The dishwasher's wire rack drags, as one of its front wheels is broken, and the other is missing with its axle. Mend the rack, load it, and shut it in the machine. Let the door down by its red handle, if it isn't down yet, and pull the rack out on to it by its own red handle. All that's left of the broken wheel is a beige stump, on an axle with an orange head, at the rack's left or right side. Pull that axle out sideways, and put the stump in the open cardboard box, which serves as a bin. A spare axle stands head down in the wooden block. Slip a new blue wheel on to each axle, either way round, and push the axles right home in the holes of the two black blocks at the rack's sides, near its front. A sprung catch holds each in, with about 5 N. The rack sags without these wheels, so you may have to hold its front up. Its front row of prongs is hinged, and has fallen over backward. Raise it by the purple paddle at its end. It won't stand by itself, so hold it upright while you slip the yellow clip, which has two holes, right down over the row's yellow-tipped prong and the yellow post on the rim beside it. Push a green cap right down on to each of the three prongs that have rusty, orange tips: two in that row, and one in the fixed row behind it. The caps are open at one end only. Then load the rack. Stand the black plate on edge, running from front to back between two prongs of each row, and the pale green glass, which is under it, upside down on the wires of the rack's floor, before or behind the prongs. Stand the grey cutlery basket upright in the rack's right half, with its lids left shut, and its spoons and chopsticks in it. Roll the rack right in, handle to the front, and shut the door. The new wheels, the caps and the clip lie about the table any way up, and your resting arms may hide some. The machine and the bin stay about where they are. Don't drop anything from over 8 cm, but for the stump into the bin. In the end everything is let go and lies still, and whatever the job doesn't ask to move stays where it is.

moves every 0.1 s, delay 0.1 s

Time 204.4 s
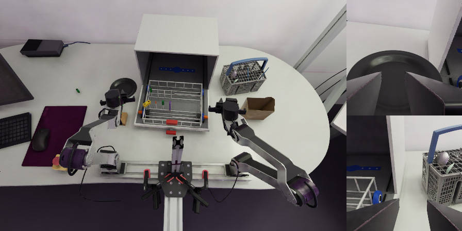C562 R567686373506536593600503493030 L434693391487540591599499515027

L474501509499491501500
L474501510499491500500
L468502512499489500500
L460503513499486501500
L473502509499490501500
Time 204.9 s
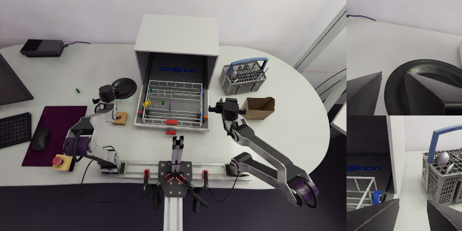C562 R567686373506536593600503493030 L420695396470541586595501533027

L474501510499491501500
L469502511499489500500
L460503513499486500500
L473502509499491501500
L474504509499491501500
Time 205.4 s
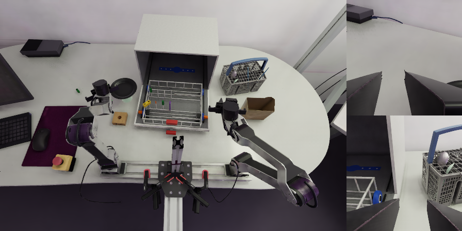C562 R567686373506536593600503493030 L404696402453542578586502550027

L469506510499489500500
L461507512499487500500
L474505508499492500500
L475509507499492499506
L471514508498489499506
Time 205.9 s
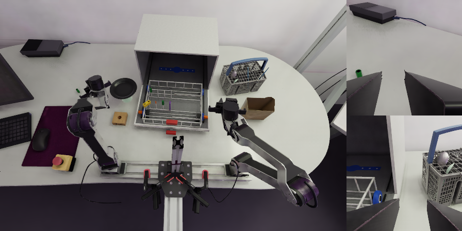C562 R567686373506536593600503493030 L392698406442542570578503563030

L465516509498487499500
L467522508498488498500
L468525507499489497500
L470526506499490497500
L478519504499493498500
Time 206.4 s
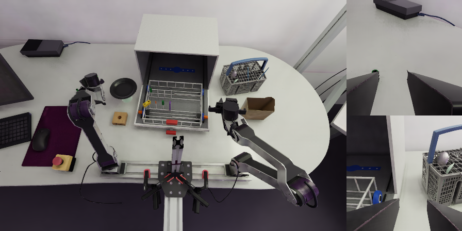C562 R567686373506536593600503493030 L378706409432545558566501576033

L482516504500494498500
L484514503500495498500
L484512503500495499500
L486512502499495499500
L489509502499496499500
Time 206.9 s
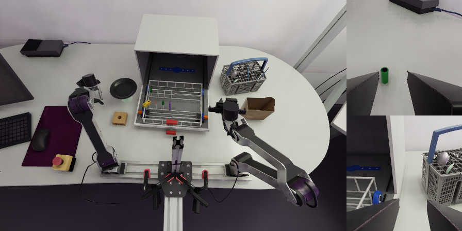C562 R567686373506536593600503493030 L370713410428547552558500581033

L491507502500497499500
L492505501
L492505501500498499500
L493505501500497499500
L493504502500497499500
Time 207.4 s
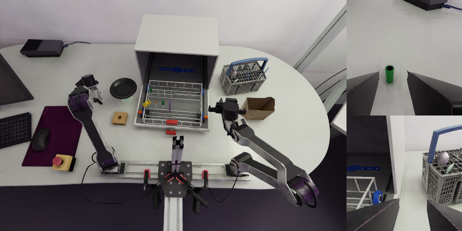C562 R567686373506536593600503493030 L367717411427548548555499584033

L495503502
L496501501
L497500500
hold
hold
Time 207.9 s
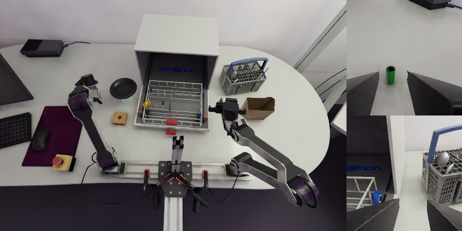C562 R567686373506536593600503493030 L366718411427549547554499584033

hold
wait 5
L494508503
L488516505
L486520505
L487519506
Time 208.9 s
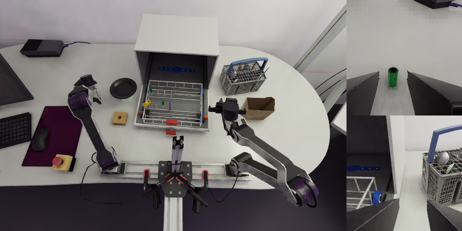C562 R567686373506536593600503493030 L362721412426549546552499585033

L490515507
L491512507
L495507504
L498502502
L500499502501501500467
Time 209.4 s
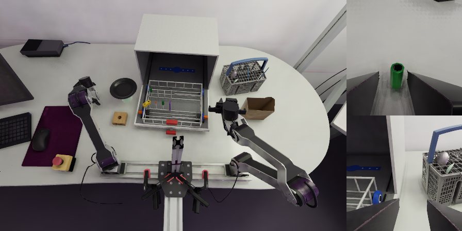C562 R567686373506536593600503493030 L358727414426550545552500585033

L501499502501501501467
L500498502501501501480
L501500501500501500489
L501500501499501500489
L501500500499501500489
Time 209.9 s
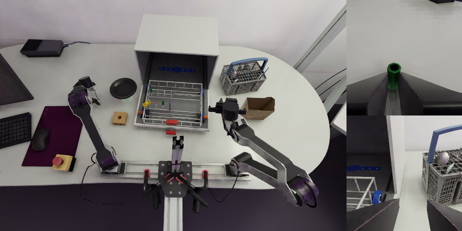C562 R567686373506536593600503493030 L358726415426549546552499585012

L501487500499501499490
L502475499
L504474497497501494490
L506476496496502490490
L508486493494502486490
L508492491493501484490
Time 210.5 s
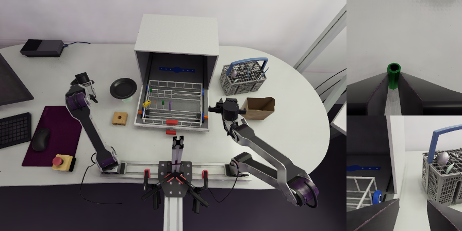C562 R567686373506536593600503493030 L361721412435563542554500584012

L509496490492501483490
L509496490492502483490
L508496490492502483490
L508496490492501482490
L508497490491501482490
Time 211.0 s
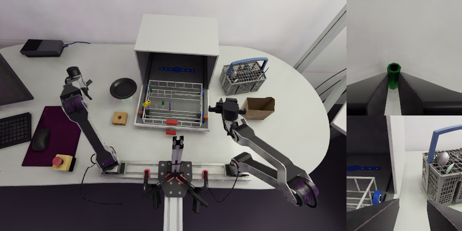C562 R567686373506536593600503493030 L366722406457584532556497583012

L508498491491501483490
L508501490491501483490
L509503490491502482490
L508505491492502483490
L506507493493501486490
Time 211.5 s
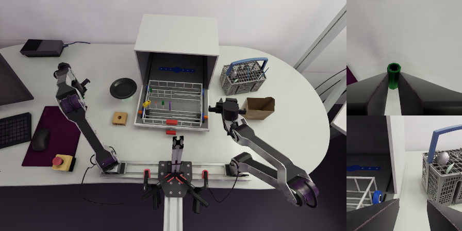C562 R567686373506536593600503493030 L371722400488598516556493583012

L503507496495501492490
L501508499498501497490
L501508501
L501508501
L501508501
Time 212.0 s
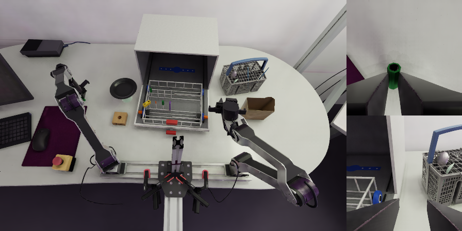C562 R567686373506536593600503493030 L372725398495599512555493583012

L502510500
L502510500
L502507500
L501503500
L501501501501501499516
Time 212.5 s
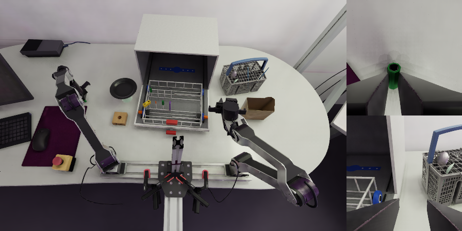C562 R567686373506536593600503493030 L372728398495599512555493583012

L501501501501501499516
L501501501500501500513
hold
hold
hold
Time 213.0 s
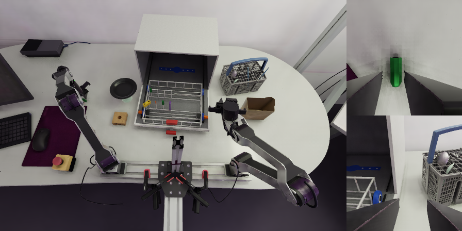C562 R567686373506536593600503493030 L372728398496599512555493583026

hold
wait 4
L500488499
L500476499501500501500
L502474498503500504500
L501474501506500508500
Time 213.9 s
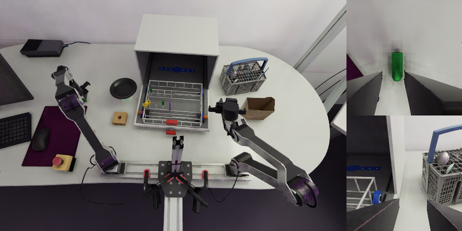C562 R567686373506536593600503493030 L372724398494599512556493583026

L503484498508499512500
L507494496508498514500
L510500493508499515500
L511502493508499516500
L511503493508499516500
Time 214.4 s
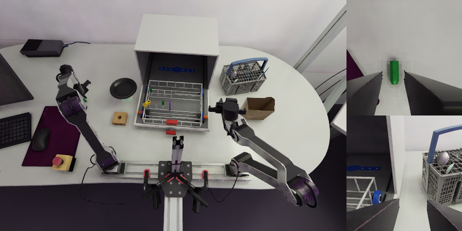C562 R567686373506536593600503493030 L372720397469592526555495583026

L511502494509499515500
L510502494509499515500
L509503493509499516500
L510504494509499516500
L511505494508499515500
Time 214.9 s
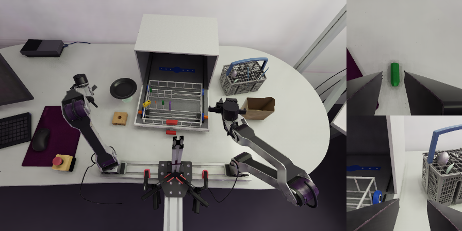C562 R567686373506536593600503493030 L374720396447575538555496583026

L511505494508499515507
L510505494508499515507
L509507494508499515500
L510509493507499515500
L510510493507499516500
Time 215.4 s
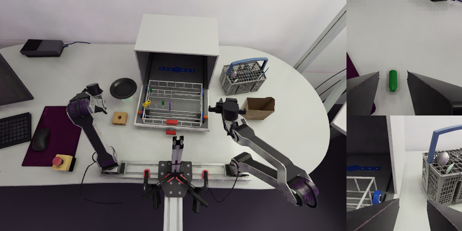C562 R567686373506536593600503493030 L377718395427549548553496585033

L510510493507500516500
L508511494502500508500
L505512495
L502505498
hold
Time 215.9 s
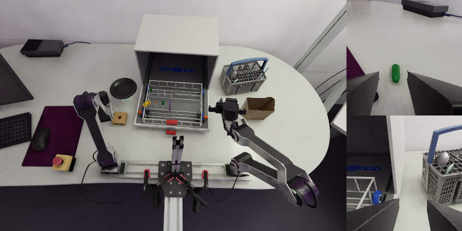C562 R567686373506536593600503493030 L380722393420534550553500585033

hold
L493506506
L485512512
L482516514
L481516511
L484514509
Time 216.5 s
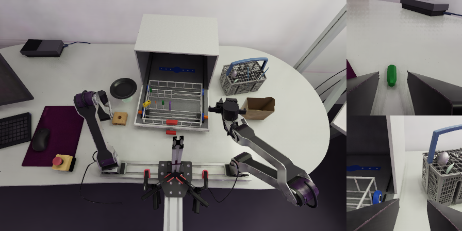C562 R567686373506536593600503493030 L376725397420534550553499585033

L486512507
L491507504
L495503502
L498500501501501500467
L499499501501501500467
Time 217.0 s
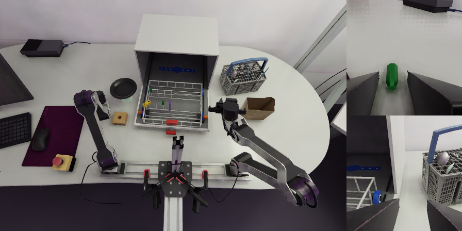C562 R567686373506536593600503493030 L372729399420534550553499585027

L498500499500500500480
L499501499500500500489
L499501500500500500489
L498500500500500500489
L499486499
L499473499
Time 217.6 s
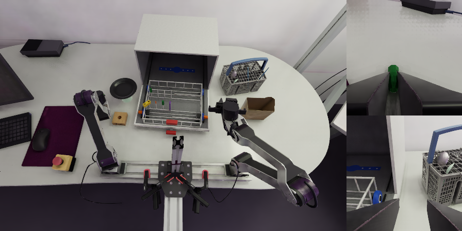C562 R567686373506536593600503493030 L372728400421534551553499585011

L512462498498499495490
L526460495496498490490
L540458494495498487490
L548456496495498485490
L550456496494498484490
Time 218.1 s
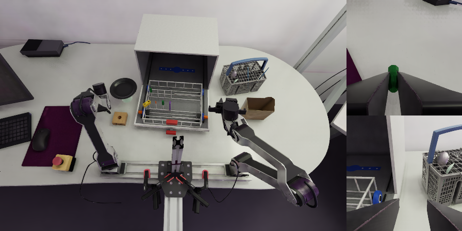C562 R567686373506536593600503493030 L384716395427554541548500587011

L550454498495498484490
L551454498494498483490
L552456498494499483490
L551457498495498483490
L550461497494498483490
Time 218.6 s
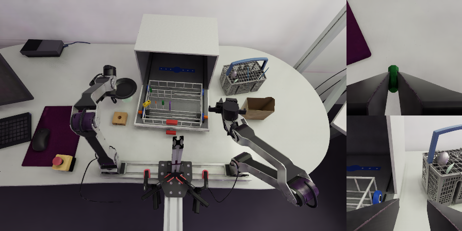C562 R567686373506536593600503493030 L405701391442576528543499590011

L545468498495499485490
L540475499496499487490
L533482498496499488490
L534488497494499488490
L536490496494498487490
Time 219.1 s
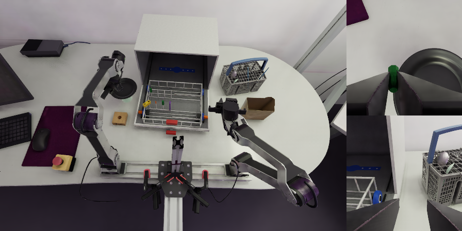C562 R567686373506536593600503493030 L424689388461590519539497592011

L532493497495498489490
L533496497495498489490
L536499495494498487490
L532500496494499489490
L532500495494498489490
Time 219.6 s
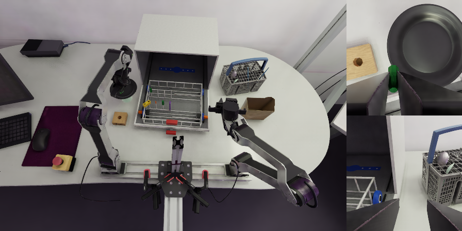C562 R567686373506536593600503493030 L440687385480598509535499594011

L536502494494498487490
L532502495495499489490
L532502495494498489490
L535502493493497487490
L531502494494498489490
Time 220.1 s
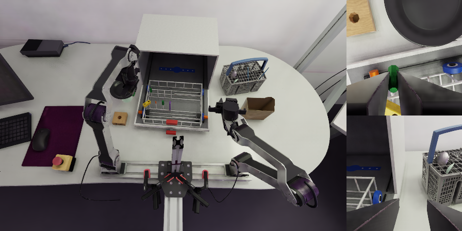C562 R567686373506536593600503493030 L456688382501600499531501595011

L532502494494499489490
L533502494494498488490
L531502494494498489490
L517501497497499494490
L514501497497499495490
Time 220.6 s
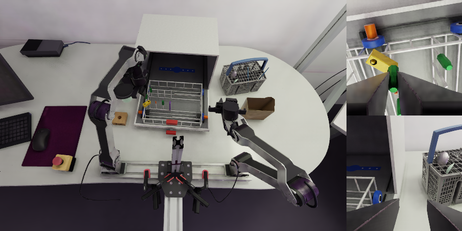C562 R567686373506536593600503493030 L470689380519598490529504596011

L515500497497499495490
L516501497497499495490
L514501498498499495490
L511500498498499496490
L509500498498499497490
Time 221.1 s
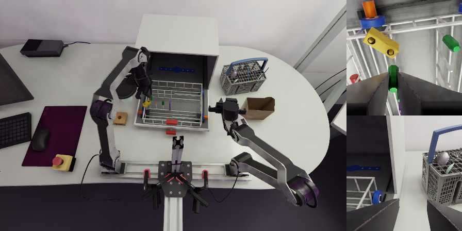C562 R567686373506536593600503493030 L476689378527595486528506596011

L509501498498499497490
L509501499498500497490
L509501499499500496490
L507500500
L503500500
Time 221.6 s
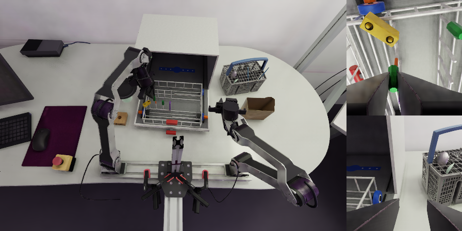C562 R567686373506536593600503493030 L480689377531594484528507596011

hold
hold
hold
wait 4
L501504500499499500490
L501508500498499500490
